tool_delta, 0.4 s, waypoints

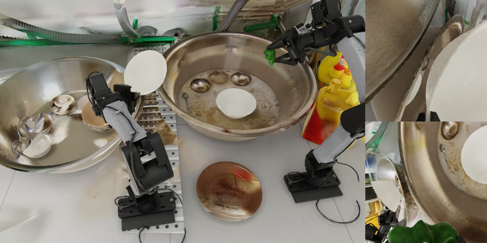R 313 554 798, -69 62 38, 60 78 -20, 53. L -166 688 733, 42 45 79, 3 -88 48, 6. Camera 944, 0 75 66, 100 0 0

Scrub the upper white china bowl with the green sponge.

R511504499491518501497 L561511479511513516494
